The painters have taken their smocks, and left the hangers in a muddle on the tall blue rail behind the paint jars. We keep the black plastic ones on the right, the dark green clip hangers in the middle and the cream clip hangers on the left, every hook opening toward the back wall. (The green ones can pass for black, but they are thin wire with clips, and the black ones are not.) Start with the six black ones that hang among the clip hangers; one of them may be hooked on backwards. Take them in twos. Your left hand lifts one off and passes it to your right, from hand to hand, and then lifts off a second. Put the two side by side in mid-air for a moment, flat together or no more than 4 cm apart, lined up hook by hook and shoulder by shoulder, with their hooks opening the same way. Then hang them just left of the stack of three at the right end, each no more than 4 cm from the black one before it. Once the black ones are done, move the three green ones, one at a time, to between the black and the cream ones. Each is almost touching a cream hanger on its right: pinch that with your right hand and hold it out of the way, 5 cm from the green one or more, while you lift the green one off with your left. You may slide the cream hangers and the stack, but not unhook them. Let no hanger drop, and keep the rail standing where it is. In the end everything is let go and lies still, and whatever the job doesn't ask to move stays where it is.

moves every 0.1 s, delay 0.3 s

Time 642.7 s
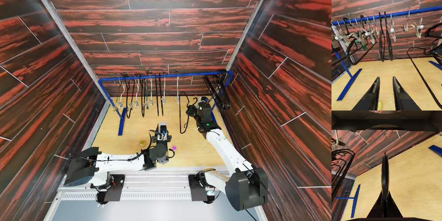C552 R545634368481541589586550496004 L492626329489499599599502511026

R534472506493487475496 L512513502498503510500
R535474506492487475496 L511513502498503511500
R533473507492488477496 L511514502498503511500
R532473508493488478496 L511515503497502511500
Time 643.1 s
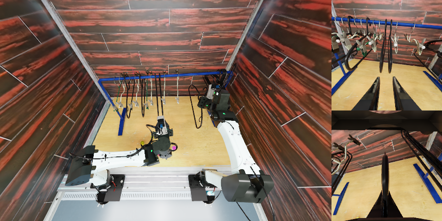C552 R560615371486544589596527502004 L493622331487499599599492513026

R526478509494491484496 L510515503497502511500
R521484510496493488496 L511516502497502511500
R508495509497495495496 L509512502498502509500
R499501509499496499496 L507506502499502506500
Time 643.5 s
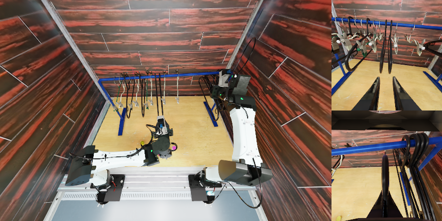C552 R574598374493545589600504506004 L493622331487500599599494513026

R494508508499496501496 L504500501499502503500
R495509508499496502496 L503497501
R496509508499496502496 L502498500
R496509508499496501496
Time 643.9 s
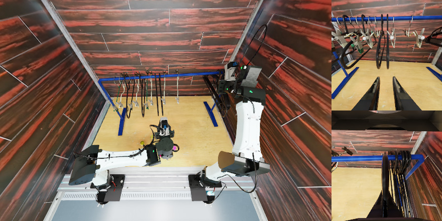C552 R577593375495545589600499506004 L495626332488501599599502512026

R496509508499496501496
R496509508499496501496
R497508508499497501496
R498507508
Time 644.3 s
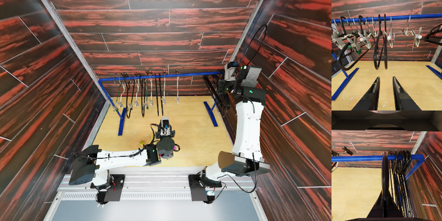C552 R577593375494545589600499507004 L496626332489501599599504511026

R500506506
R500503504
hold
R500497500
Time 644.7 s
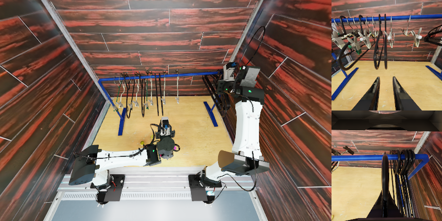C552 R576596376492546588600501509004 L496626332489501599599503511026

R500498500
R500498499
hold
hold
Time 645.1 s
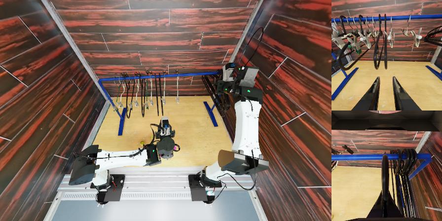C552 R576596377492546588600500509004 L496626332489501599599503511026

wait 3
R505497511501500500496 L487498506501501499500
R511494523503500500496 L475498512501503498500
R509497532502501500496 L477499529501504499500
R505504534499502501496 L487498543500504499500
R501505533499502500496 L497499544500503500500
R499503531 L501501538500502501500
R498509518498501499496 L505502521
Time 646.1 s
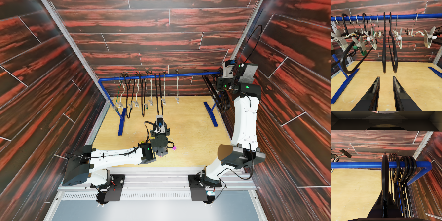C552 R578596385491544589600500510004 L488625339489501599599501511026

R501516507496501499496 L505505508499501502500
R503524498493502499496 L506505502499501502474
R503529496491502500496 L506505501499500502474
R503517496494502500496 L505505502499500502489
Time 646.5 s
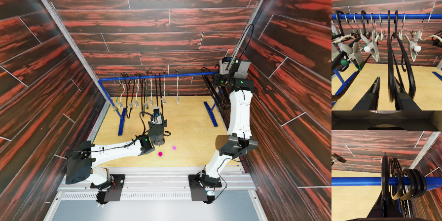C552 R577597393491544590599498510004 L486624347488500599599499512026

R501505495 L505505502
R502501493498501500514 L504502502
R503501490498501500513 L504500502
R502497476497500500511 L503492502499500503499
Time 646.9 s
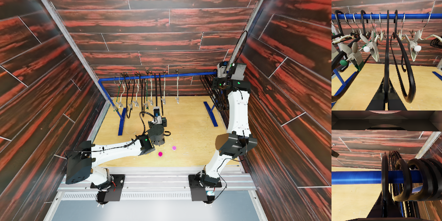C552 R578604394492550586600500510004 L486624347489500599599500511003

R501492462495499501500 L503484501498500505499
R501481453497500501500 L502476501499500503499
R501471449 L501471500
R499477465501500500500 L500479500500500500499
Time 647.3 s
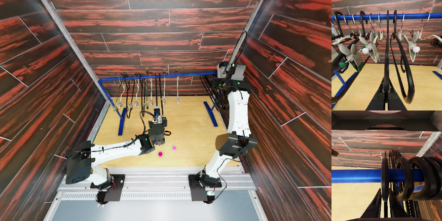C552 R578605392491552585599500510016 L486623347489501599599502511002

R497488482501500500500 L499487499501500499499
R498498493 L498492499
R499503496 L498493499
R500503496 L498493499
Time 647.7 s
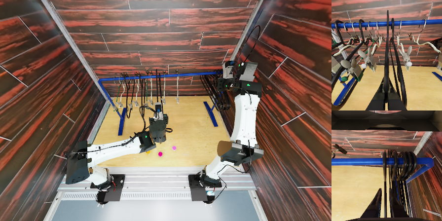C552 R579597382492550586600499509016 L487618348489501599599503511002

R500503496 L498493499
R500503496 L498493499
R500503496 L498493499
R500501496 L498493499
R499499496 L498494499
R499497496 L498495500
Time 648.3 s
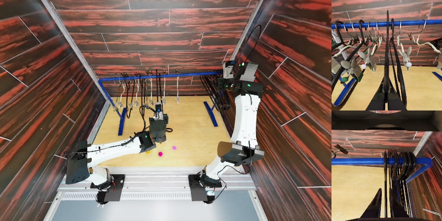C552 R579598382492550586600499509016 L487617348489501599599503511002

R499497496 L499497500
R499498497
hold
hold
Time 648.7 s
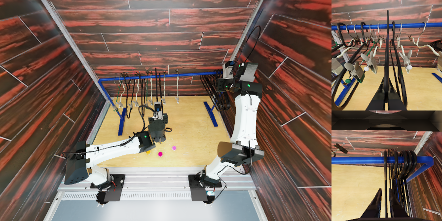C552 R579597381492550586600499509016 L487616348489501599599502511002

hold
hold
hold
hold
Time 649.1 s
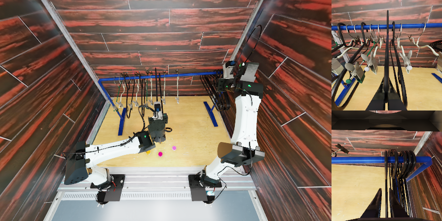C552 R579597381492550586600500509016 L487616348489501599599502511002

L498497500
L496493500
L496494498
L498496495
L498499486499499501499
L497502478499497501499
L498504469499497501499
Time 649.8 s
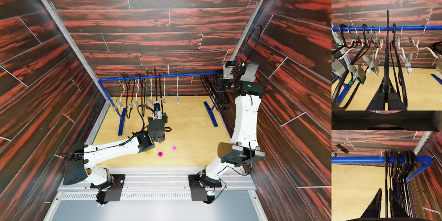C552 R579597381492550586600500509016 L486614347489500599599500511002

L498506464499497502499
L500519465499497501498
L504526464500499499499
L502541479501499497499
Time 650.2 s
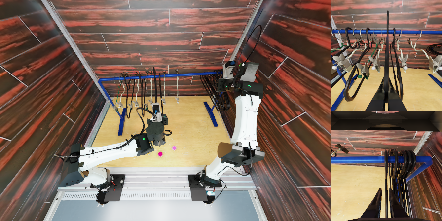C552 R579597381492550586600500509016 L486612340488500599599499512003

L500554494501500496499
R499499500 L499567502501499495499
R498497501501501500500 L501578502501500496499
R492494490503503501529 L501587503
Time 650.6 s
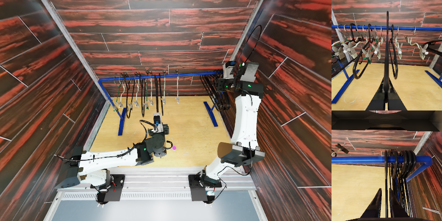C552 R579597381492550586600500509016 L488620331490499599599495510002

R486492480506504502529 L499589503500500499499
R473492461507506504516 L485581501498500506499
R465483447511507505500 L472575499495501513499
R459482444514509508500 L456564496493502521499
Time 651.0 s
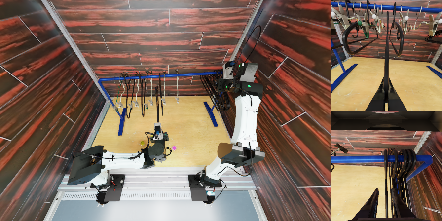C552 R577600379493552585600501508044 L489644331490499599599496510002

R458487447515510512500 L449558494491503527499
R457503463514510517500 L449550493491505534499
R457516478512509522500 L453540493493506537499
R457529495511508525500 L477522497497509538499
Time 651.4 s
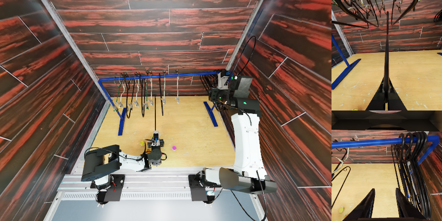C552 R562599359492545589600507505045 L477665330490503599598516510002

R458533504510506527500 L498508501501511537499
R459534510510506528500 L519499505503513535499
R459532511510506529500 L527499506503513535499
R458530510511506530500 L533495509503513533499
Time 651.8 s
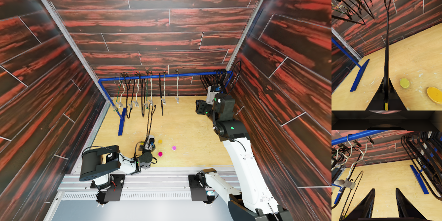C552 R544613351485540590596526504045 L467672329494505600587548502002

R457529509512506530500 L537492511503513533499
R459526508512506529500 L537492512503513532499
R460525508511506529500 L537494511502513532499
R467526506507504522500 L531496509502511525499
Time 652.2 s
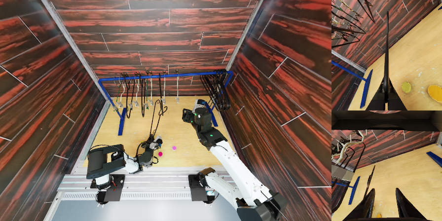C552 R529633351477536590588547503045 L477668331505501600570571495002

R474526503504503515500 L525496507501508518499
R488511502503502508500 L512500504500504509499
R497501502503501502500 L502504501499501503499
R502494502503502501500 L497506500
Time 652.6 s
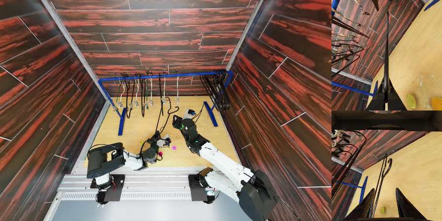C552 R517647351472532591579561503045 L487664334514500599554584492002

R502495502503502500500 L496506500
R502495502503502500500 L496506500
R502495502503501500500 L496506500
R502495502 L496506500
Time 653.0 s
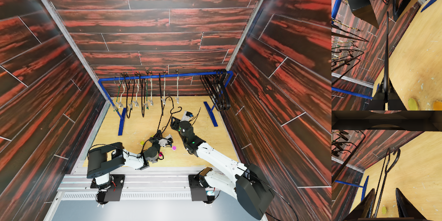C552 R515650351471531591577563503045 L489663334516500599550586491002

R502496501 L496506500
R502497501 L496506500
R502498501 L497505500
L499503500
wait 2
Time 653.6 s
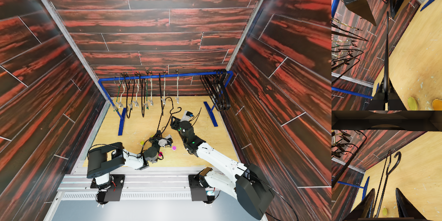C552 R515649351471529591577564504045 L488664334516501599550586491002

hold
R500499508498505513500
R499497518498509526500
R498502525495512532500
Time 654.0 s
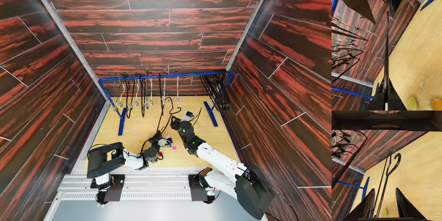C552 R515648351472528592577563504045 L488664334516501599550586491002

R496508528493512533500
R493506530494509529500
R490500534497507526500
R488498537500504516500
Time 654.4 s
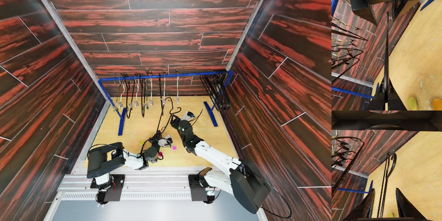C552 R515653356475528592563577493045 L488664334516501599550586491002

R486500536501500507500
R489501523501499503500
R493500510500499501500
R495497503500499501460
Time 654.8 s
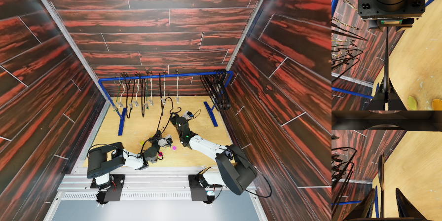C552 R514656364478529593550585486045 L488664334516501599550586491002

R495496503500499501460
R496497503500499501475
R497498503499499501495 L499498501
R497498503 L499498501
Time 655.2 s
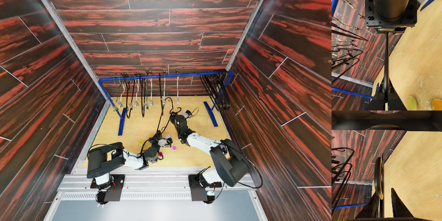C552 R513657368478528593550586486004 L488665334517502599549586490002

R496498503 L499498500
R496498502
R497499502
R498500502
R498501501
